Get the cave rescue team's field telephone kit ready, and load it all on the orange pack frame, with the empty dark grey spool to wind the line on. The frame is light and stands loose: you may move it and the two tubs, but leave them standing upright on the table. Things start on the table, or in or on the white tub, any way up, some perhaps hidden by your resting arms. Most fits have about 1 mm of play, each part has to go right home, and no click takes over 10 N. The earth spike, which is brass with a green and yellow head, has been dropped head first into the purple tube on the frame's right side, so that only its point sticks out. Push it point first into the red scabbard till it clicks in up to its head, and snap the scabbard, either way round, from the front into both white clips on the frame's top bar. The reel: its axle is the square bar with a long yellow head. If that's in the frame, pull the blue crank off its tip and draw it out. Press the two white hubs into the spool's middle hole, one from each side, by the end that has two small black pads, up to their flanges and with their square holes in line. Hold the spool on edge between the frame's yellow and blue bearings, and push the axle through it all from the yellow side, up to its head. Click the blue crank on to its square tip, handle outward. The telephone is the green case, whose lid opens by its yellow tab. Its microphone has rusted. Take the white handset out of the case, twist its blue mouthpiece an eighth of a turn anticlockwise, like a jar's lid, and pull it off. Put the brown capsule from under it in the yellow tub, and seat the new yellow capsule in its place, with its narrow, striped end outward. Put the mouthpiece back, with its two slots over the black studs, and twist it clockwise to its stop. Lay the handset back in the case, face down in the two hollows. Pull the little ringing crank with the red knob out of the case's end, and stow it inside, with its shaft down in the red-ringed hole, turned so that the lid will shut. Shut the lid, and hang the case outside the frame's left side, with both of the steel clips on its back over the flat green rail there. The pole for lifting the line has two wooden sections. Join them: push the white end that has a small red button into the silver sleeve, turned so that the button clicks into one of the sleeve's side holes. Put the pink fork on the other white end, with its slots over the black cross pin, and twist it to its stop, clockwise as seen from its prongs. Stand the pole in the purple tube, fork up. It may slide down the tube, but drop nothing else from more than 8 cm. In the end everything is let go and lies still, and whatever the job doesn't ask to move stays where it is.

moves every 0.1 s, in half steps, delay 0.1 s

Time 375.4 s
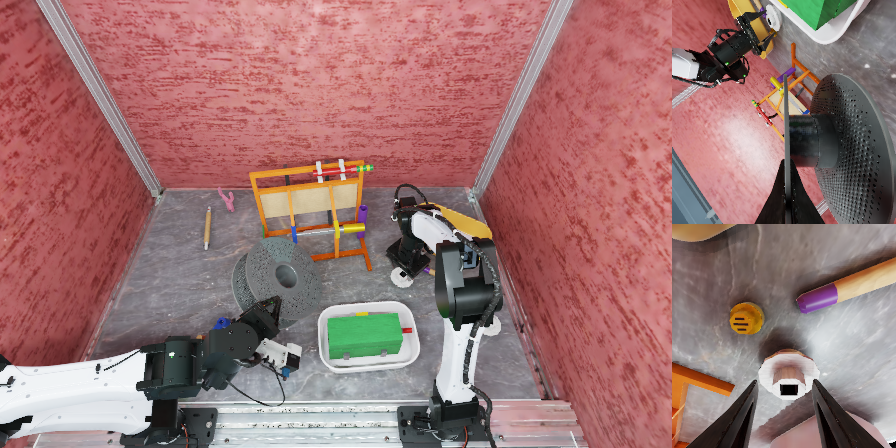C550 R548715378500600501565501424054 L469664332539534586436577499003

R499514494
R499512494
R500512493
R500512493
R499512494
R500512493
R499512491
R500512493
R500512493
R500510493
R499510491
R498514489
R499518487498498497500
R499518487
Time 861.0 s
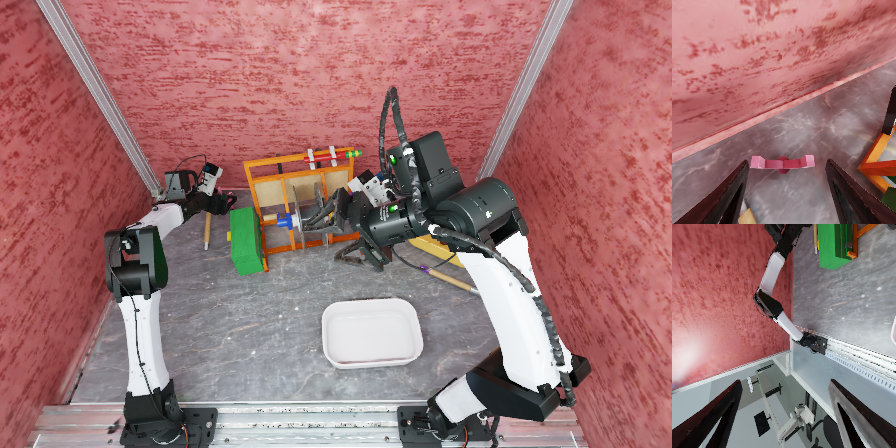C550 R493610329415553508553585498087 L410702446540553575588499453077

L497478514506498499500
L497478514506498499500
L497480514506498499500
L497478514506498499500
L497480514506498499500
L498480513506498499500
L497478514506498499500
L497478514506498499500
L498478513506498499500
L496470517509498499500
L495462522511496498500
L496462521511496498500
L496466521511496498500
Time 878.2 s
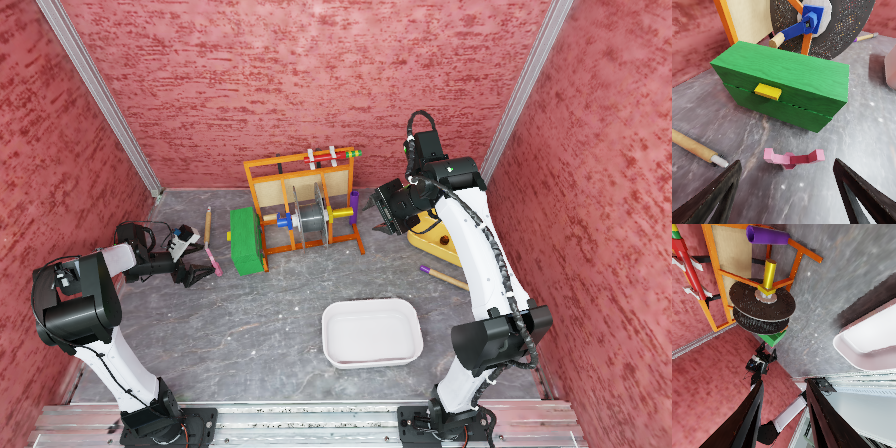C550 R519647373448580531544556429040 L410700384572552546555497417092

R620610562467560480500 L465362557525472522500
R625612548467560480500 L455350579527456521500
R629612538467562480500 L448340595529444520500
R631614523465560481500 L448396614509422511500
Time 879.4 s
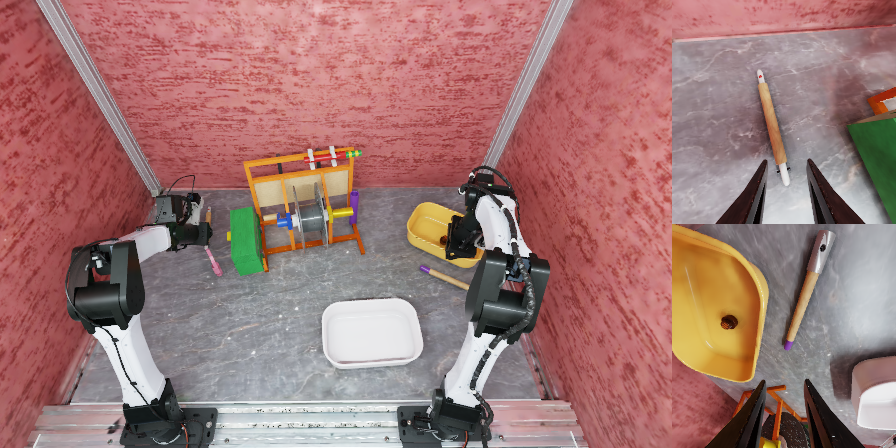C550 R578694381492599513471510405038 L398711413505578563600498495039

R584574442468542487500 L472456546520460506500
R549548454477526489500 L477440540522476505500
R525530464481516493500 L485440537522484505500
R510518470485508495500 L489442535519488505500
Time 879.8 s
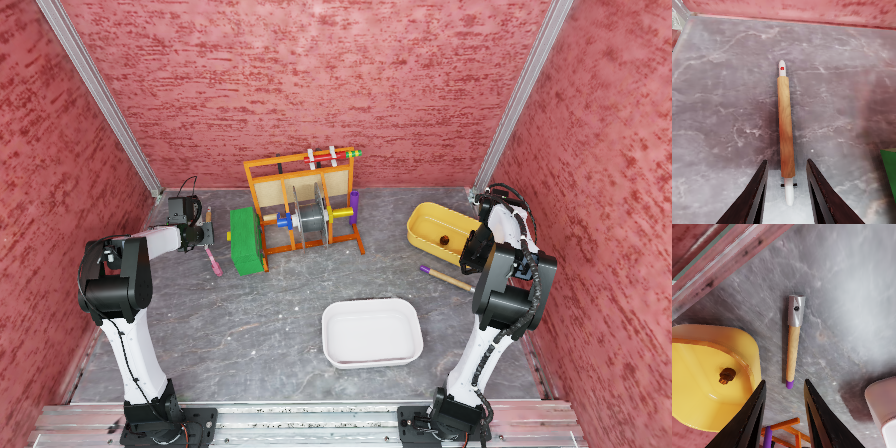C550 R590703376498600505454503411038 L395715415492578562599500513039

R507516472486506497500 L490444534519492505500
R506516471485506498500 L494444532518494506500
R503516470485504498500 L494446532518494506500
R505516469485504498500 L494446532518494506500
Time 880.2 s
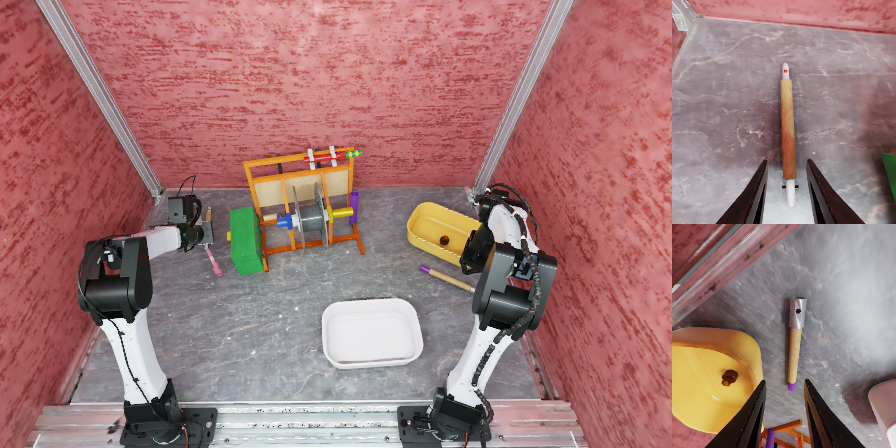C550 R590703376499600505453504412038 L395714415491578562599500515039

R505516469485504498500 L494446532518494506500
R505516469485504498500 L495446531517494504500
R503516470483504499500 L495446531517494504500
R502516468483504499500 L495446531517494504500
R501516471486504499500 L495448531517494504500
R501514471486504499500 L494448529517494504500
R500514474486504499500 L497454525515496505500
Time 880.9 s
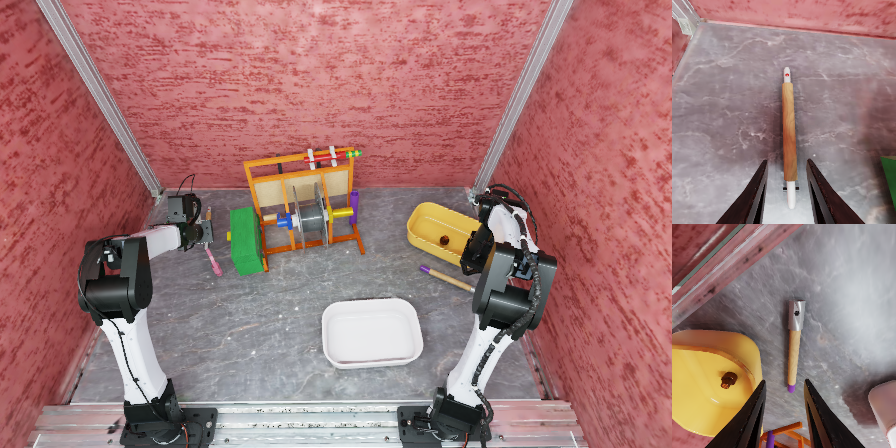C550 R591703376500600504453503412038 L394713416490577563599500516039

R501512476487504498500 L498460520512496504500
R501512476488504500500 L498460520512496504500
R501512476488502500500 L500460519514498503500
R500512477488502500500 L501460521514498503500
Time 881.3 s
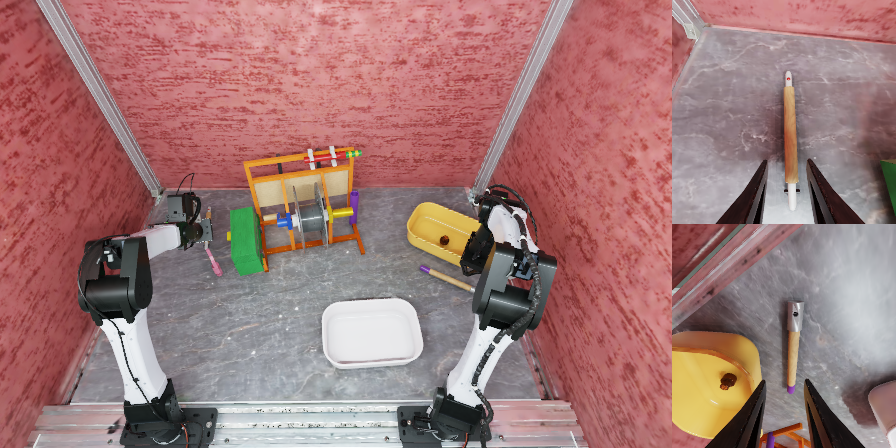C550 R591704376500600504452503412038 L394713417489576564599500516039

R500510477488502500500 L501460521513498502500
R500510477488502500500 L500462519511498503500
R500510477488502500500 L502462518511498503500
R500510477488502500500 L502462518511498503500
R500510477488502500500 L502462518511498503500
R501510478488502500500 L502462518511498503500
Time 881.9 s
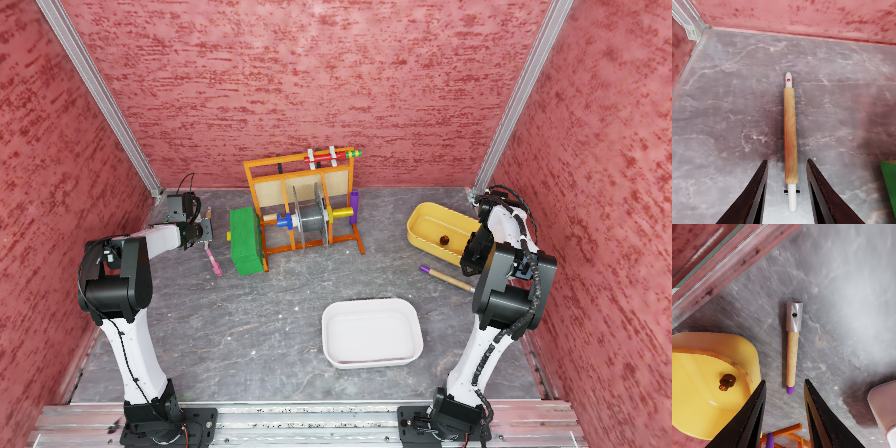C550 R591704375500600503452503412038 L394712417489576564599500516039

R501508483491502501500 L502462518511498503500
R500506488493502500500 L500466516511498503500
R500504493 L500470512508498502500
R501504494 L498476508508498502500
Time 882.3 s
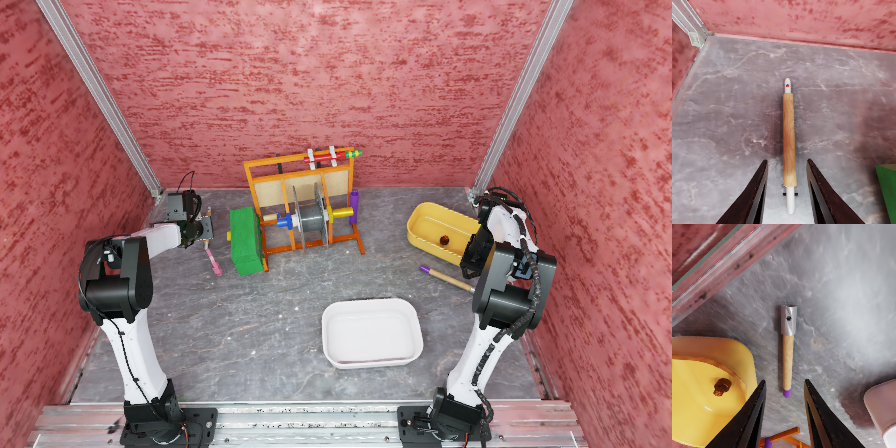C550 R591705374500600500452500412038 L394711418489575565599500517039

R501504494 L497478507506498501500
R501502497 L499478506506500501500
L499478506
L499480506
L499480506
L500480504
L500482504
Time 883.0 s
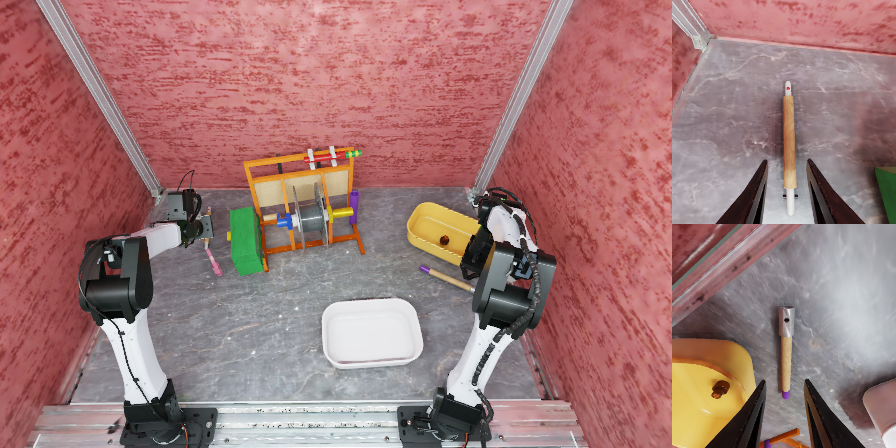C550 R591705373500600499452499412038 L394710419488574566598501517039

L499482503
L499482503
L499482503
L499482503
L499482503
R503514501 L498494513
R503528501 L500504519
R504538500 L499512524
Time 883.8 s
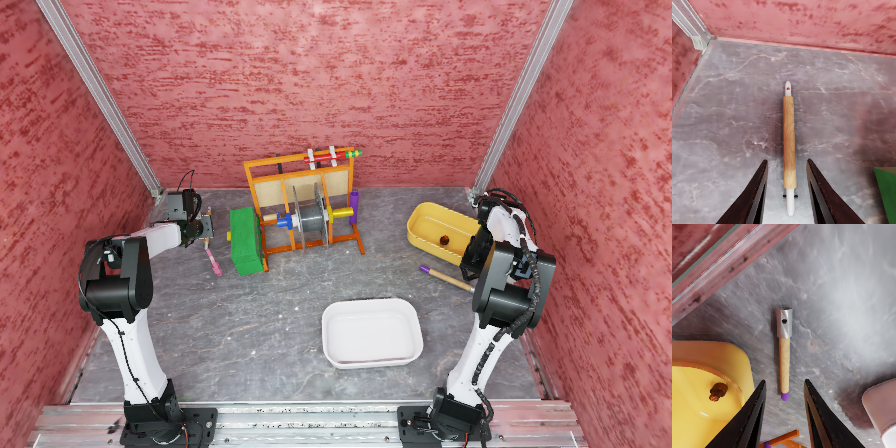C550 R591705373500600498452498413038 L394710419488574566598501517039

R503540498 L499522522
R503536498 L499538514
R504530500 L501552509496500500500
R503528498 L500554507
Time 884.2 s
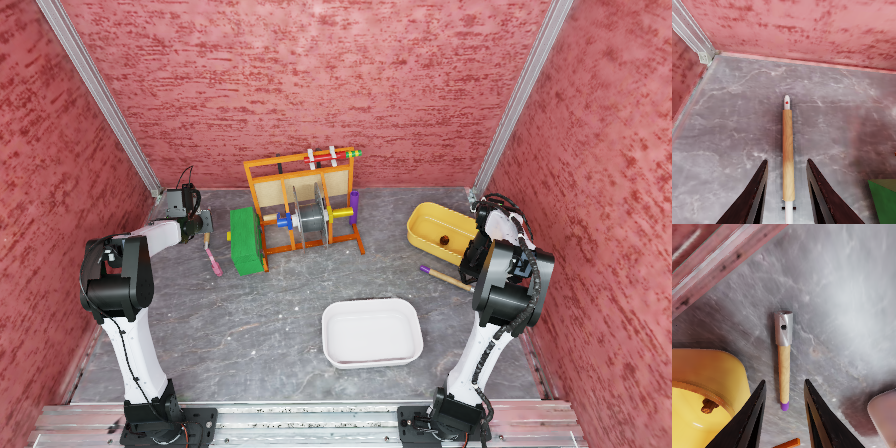C550 R591710372500600497451498413038 L394707423488571570598500517039

R503528498 L501550509
R503528498 L501546509
R503530498 L500544512
R502524499 L501540509
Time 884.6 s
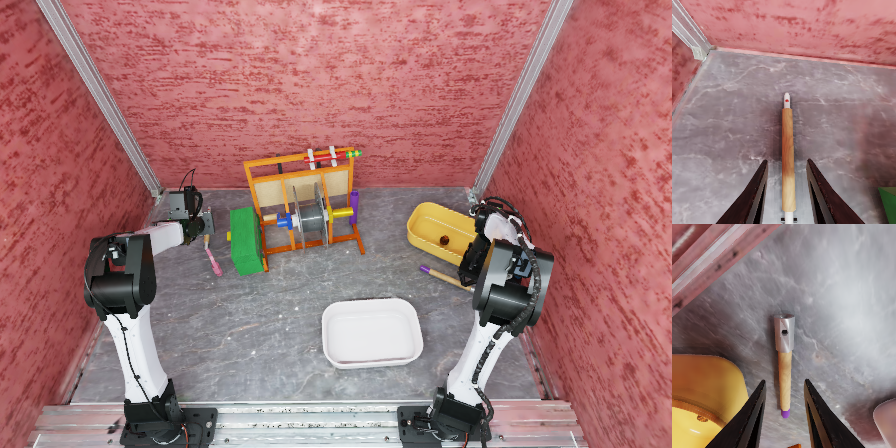C550 R591713372500600498451498413038 L394711424488571569599500517039

R501518497 L501536506
R501512497 L501536502
R500512496 L501534502
R499510494 L500534500
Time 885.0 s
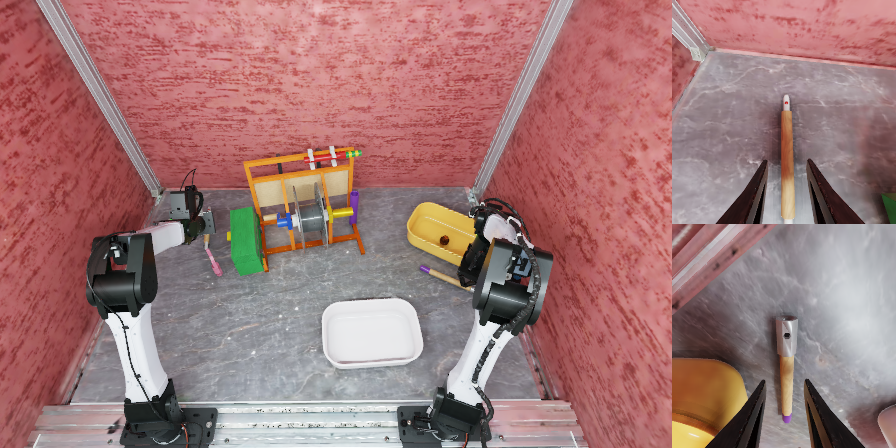C550 R592714373500600498451499413038 L394711425488571570599500517039

R499510494 L500536500
R499510494 L500536500
R499510494 L500536500
R499510494 L500536500
R499510494 L500536500
R499510494 L501532497
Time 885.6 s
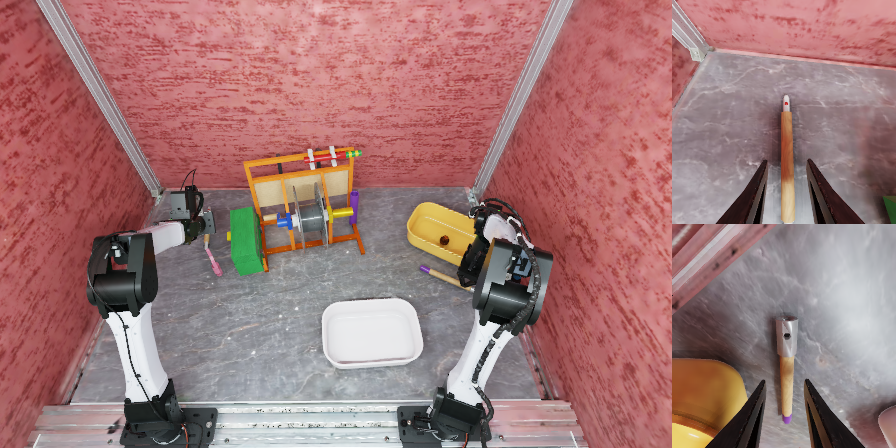C550 R592715373500600498451499413038 L394712425488571570599500517039

R500506496 L501520497
L502504499
hold
hold
